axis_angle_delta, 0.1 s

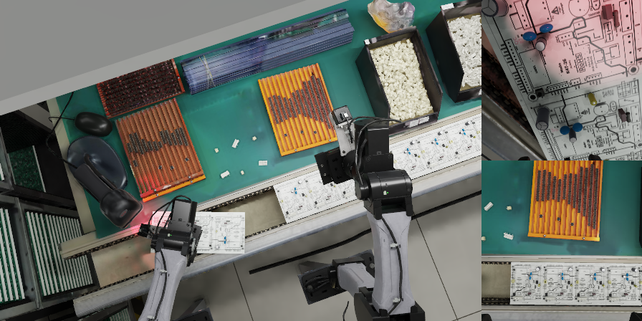R 280 -277 316, 46 -2 -89, 1 -100 2, 92. L 217 122 60, 2 -2 -100, 81 -58 3, 39. Camera 149 -5 1337, 18 -6 -98, -33 -94 0

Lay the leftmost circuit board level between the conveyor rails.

left position: -0.8 0.6 -0.6; rotation: 0.19 0.93 0.32 2.1; gripper: 3.8
